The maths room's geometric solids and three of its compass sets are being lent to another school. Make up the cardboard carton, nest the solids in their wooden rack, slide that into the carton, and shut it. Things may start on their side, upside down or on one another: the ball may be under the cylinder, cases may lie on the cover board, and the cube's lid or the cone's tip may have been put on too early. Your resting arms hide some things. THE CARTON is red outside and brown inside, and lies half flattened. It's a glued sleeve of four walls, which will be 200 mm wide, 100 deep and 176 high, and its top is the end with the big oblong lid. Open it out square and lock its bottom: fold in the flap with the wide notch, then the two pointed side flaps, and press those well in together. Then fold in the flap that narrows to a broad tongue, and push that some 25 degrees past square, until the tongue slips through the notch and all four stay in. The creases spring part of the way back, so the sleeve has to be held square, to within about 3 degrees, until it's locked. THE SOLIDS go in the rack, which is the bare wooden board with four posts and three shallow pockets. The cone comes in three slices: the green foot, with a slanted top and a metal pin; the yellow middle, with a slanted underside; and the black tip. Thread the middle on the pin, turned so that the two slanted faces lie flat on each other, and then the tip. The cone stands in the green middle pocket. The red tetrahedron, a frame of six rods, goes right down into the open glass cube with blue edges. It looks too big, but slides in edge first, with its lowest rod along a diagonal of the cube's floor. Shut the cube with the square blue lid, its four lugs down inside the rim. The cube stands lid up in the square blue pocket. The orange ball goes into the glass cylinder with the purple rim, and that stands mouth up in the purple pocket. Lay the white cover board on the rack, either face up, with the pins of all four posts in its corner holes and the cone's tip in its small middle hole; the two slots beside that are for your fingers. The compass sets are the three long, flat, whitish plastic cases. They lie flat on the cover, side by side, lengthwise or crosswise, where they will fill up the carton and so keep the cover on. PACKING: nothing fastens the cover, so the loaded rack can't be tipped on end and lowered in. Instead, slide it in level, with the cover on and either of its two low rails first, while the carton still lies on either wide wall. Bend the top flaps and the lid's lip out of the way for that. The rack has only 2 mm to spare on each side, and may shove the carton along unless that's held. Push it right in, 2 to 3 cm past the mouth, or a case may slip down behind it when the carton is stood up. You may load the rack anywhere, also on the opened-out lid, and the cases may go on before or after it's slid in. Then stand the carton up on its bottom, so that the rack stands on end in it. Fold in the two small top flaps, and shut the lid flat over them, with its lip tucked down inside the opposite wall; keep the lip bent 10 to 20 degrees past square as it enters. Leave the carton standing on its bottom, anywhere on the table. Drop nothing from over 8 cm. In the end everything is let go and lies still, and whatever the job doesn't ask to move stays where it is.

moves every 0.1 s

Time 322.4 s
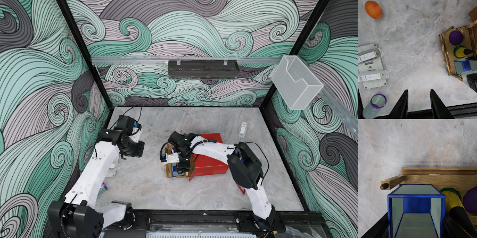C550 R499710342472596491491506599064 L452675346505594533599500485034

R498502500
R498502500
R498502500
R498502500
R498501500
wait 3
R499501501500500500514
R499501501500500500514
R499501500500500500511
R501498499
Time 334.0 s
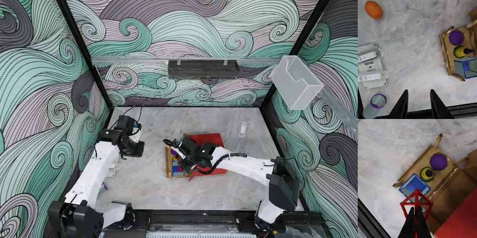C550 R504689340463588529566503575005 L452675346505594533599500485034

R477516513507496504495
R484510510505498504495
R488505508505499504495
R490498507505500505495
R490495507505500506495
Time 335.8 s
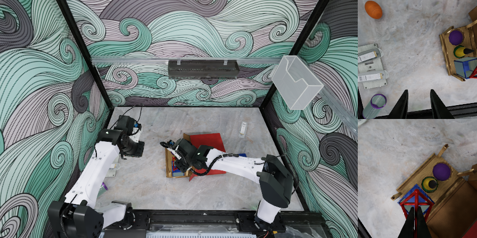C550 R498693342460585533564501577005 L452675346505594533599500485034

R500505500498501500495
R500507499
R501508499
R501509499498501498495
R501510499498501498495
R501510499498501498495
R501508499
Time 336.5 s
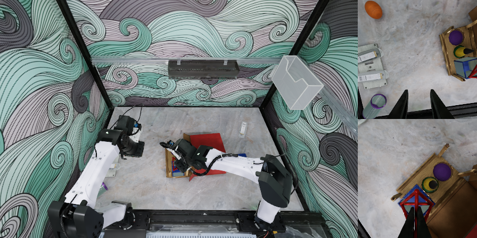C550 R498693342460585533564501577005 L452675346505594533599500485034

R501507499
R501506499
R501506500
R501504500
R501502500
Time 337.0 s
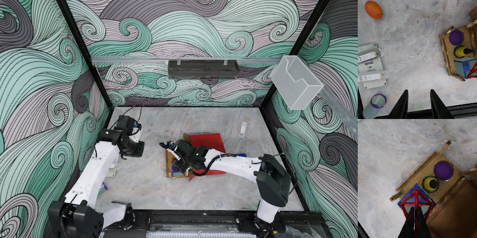C550 R498695342461586532564501577005 L452675346505594533599500485034

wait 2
R501508500
R500516500
R500523500
R499527500
R498524501501500500495
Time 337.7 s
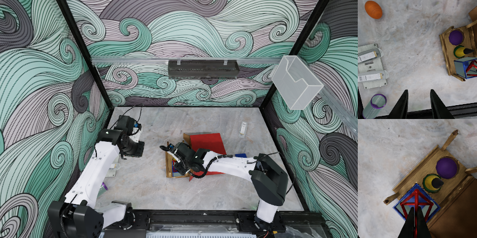C550 R499702342462587531564501576005 L452675346505594533599500485034

R498520501
R498516502
R498514502
R498508502
R498504501
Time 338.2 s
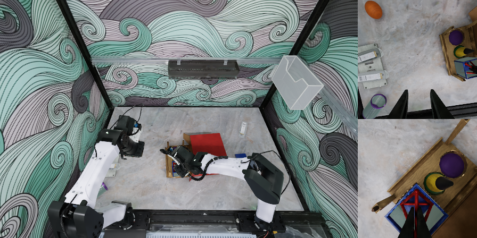C550 R499707342462587532565500576005 L452675346505594533599500485034

R498501501
hold
hold
hold
hold
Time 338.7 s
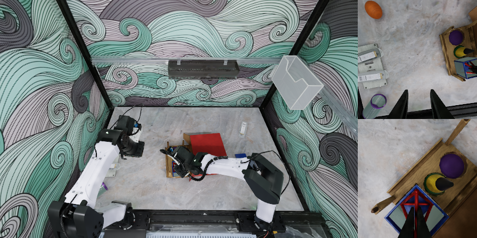C550 R498708342462587532565500576005 L452675346505594533599500485034

hold
hold
hold
R500500500500500500514
R500500500500500500514
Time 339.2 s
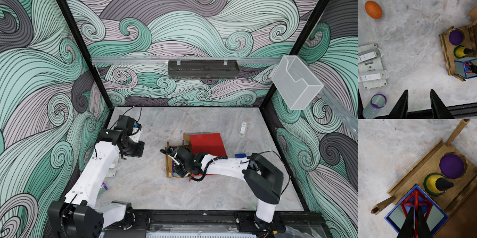C550 R498708342461586533565500576012 L452675346505594533599500485034

R500500500500500500511
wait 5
R500487500501500502500
R499474500503499504500
R499454500505499508540
R498434500507499511540
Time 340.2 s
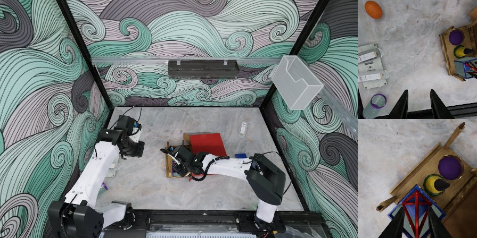C550 R498703342459585534565501576046 L452675346505594533599500485034

R503426503505503510540
R508428505502506507527
R518449509497514503517
R529470510493519500500
R548487514489530499500
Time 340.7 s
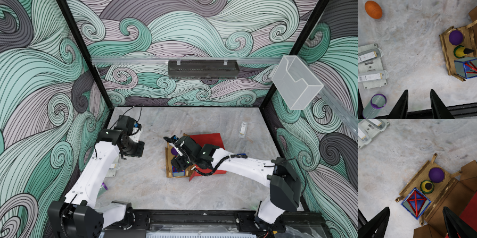C550 R501685344457582539573505568083 L452675346505594533599500485034

R558492518486537499500
R563489519486543500500
R565487519487546501500
R565485517489547502500
R566485515490548502500
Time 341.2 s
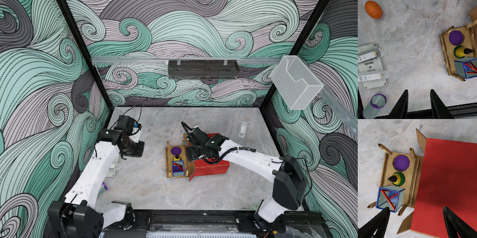C550 R524687352481590539597511521083 L452675346505594533599500485034

R567485512491548502500
R567485511492549501500
R567485509493549500500
R567486507494549500500
R568487505494549499500
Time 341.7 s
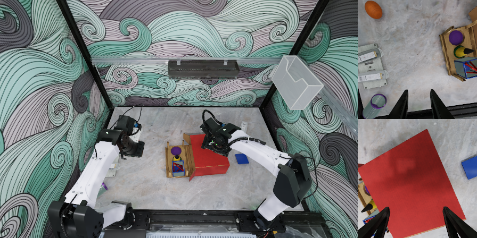C550 R548685358503594533591511460083 L452675346505594533599500485034

R568490503494548498500
R568490501495548496500
R567493499495548495500
R566496497495547494500
R565496496495547493500
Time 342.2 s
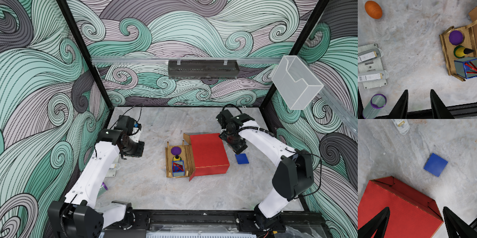C550 R573684361521596520552507415083 L452675346505594533599500485034

R556494494496541493500
R548493493496535493500
R539509491497528494500
R534524492497523494500
R524544492497515495500
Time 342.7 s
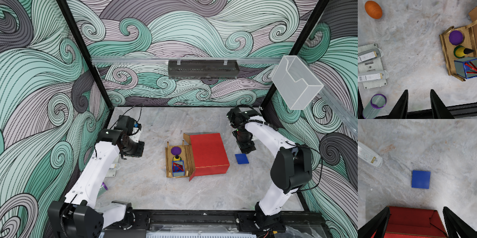C550 R588689361531595507515502401083 L452675346505594533599500485034

R515556495498509496500
R510552499500504497500
R510543505502502498500
R509522508504502498500
R508508507503501498500
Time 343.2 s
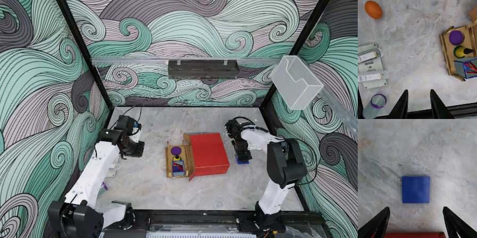C550 R590708359532595503510500400083 L452675346505594533599500485034

R507499504
R507498499
R508498497499501497500
R508498495498501497500
R508498495498500497500
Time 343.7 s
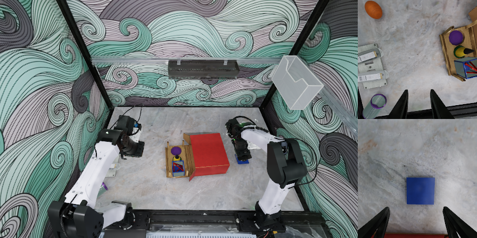C550 R591708361533594506509503400083 L452675346505594533599500485034

R506498495498500498500
R503499495
R502499496
R501499497
R500499498
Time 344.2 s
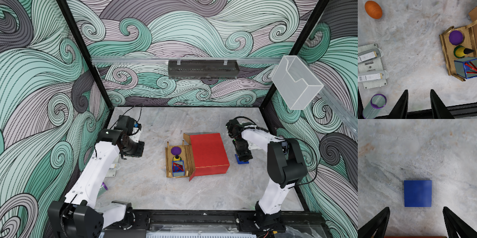C550 R592708360534594504509501400083 L452675346505594533599500485034

hold
hold
R499498501
R499498501
R499498501
R499498501
R499498501
R499498501
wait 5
R502510500
R504520500
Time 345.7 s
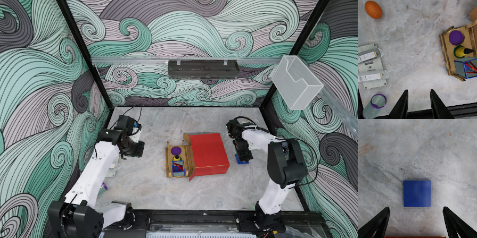C550 R592708359534594504509501400083 L452675346505594533599500485034

R506527500
R507530503
R506531506
R505533506
R503526505
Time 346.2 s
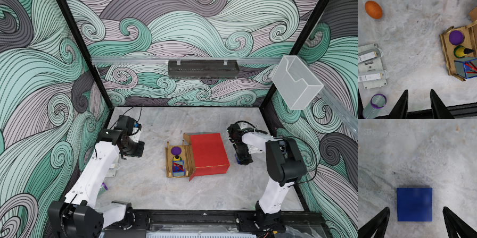C550 R595716359534594504509501400083 L452675346505594533599500485034

R502517504
R501511504
R501510502
R501510501
R501510500
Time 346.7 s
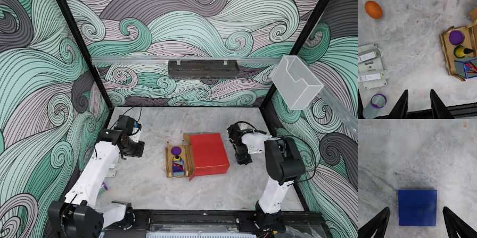C550 R595718360534594505509502400083 L452675346505594533599500485034

R501509499
R501506499
R500503500
hold
hold
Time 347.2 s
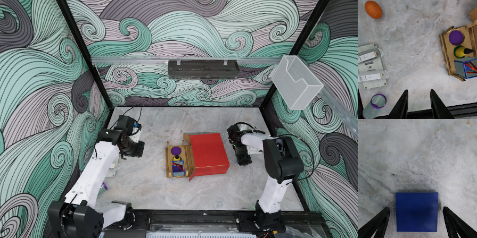C550 R595720360534594504509501400083 L452675346505594533599500485034

hold
hold
R500500499499500500469 L483508492494503508540
R500500499499500500469 L465516485489507516540
R500499500499500500484 L446526474480513524535
R500499500499500500490 L433532466474518529515
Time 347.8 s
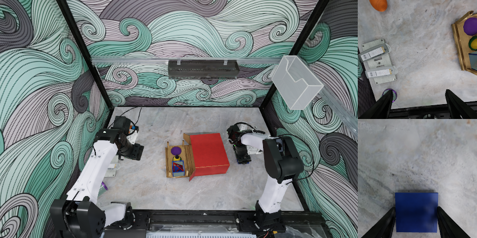C550 R595720360534594504509501400063 L442679344494597525597511479084

R500499500499500500490 L430535458467523528508
R500499500500500500490 L431534454463526525500
L434532451460528520500
L437530450458530515500
R499485502504500501490 L443526451458529509500
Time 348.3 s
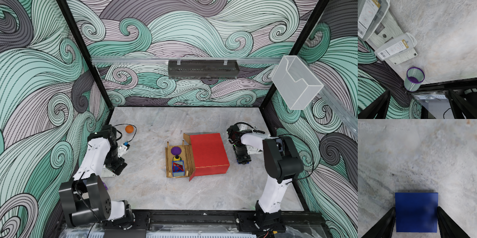C550 R595720360534594504509501400063 L416692329472595487584518449088

R499471504508500501490 L448522454459528505500
R493449506510495503490 L461523464469523502500
R487431509513490504490 L472525472479517501500
R474420507507478505490 L484518483488512501500
R462419503501468504490 L490509491494507501500
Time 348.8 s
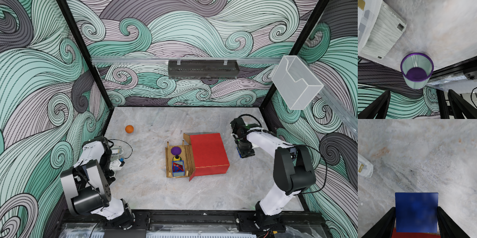C550 R592700363530594517520511403063 L404701318465588467572502430088

R456437496495462503490 L494502496496505501500
R457457489492460502490 L496500495496503501500
R464478485491463501490 L498500493495502501500
R466487488493465502490 L499500492495501500500
R460489492495461503490 L500501492496500500500
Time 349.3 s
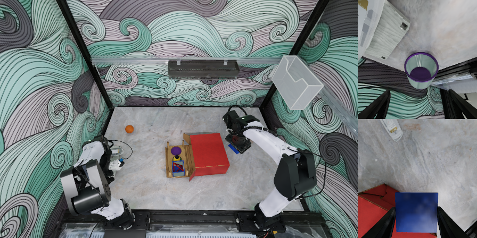C550 R577688361520596519561503421063 L402702319463587468569503428088

R452489495497456504490 L501501493496500500500
R445489497499451505490 L501500494
R443491497499449505490 L501499496
R443492497500449505490 L501499497
R442492497501448505490 L501500498
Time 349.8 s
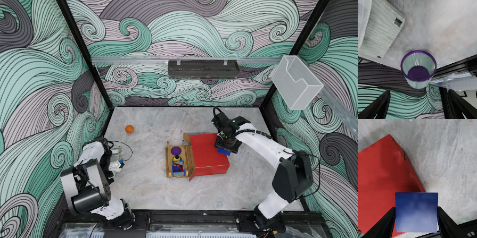C550 R559687357507598520595500468063 L402702317462586465569501428088

R440494497502448505490
R439495497503447505490
R438494496504447506490
R438493496505447507490
R438492495506447508490
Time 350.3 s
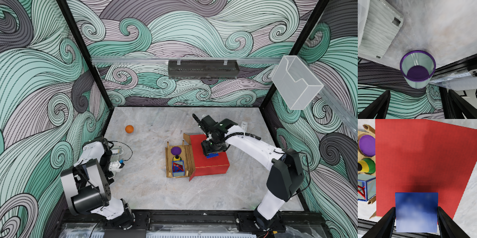C550 R539687353493598517595502531063 L402702317462586465569501428088

R437492494506447509490
R438492492507448509490
R438492491508448510490
R445492491508454510490
R451492492507460510490
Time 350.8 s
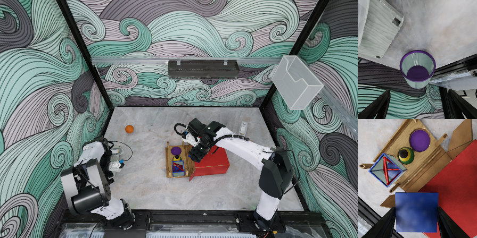C550 R521687348480597512560503580063 L402702317462586465569501428088

R451495492508461511490
R448499490508459511490
R444507487509456512490
R441514486509454513490
R448516489508461513490
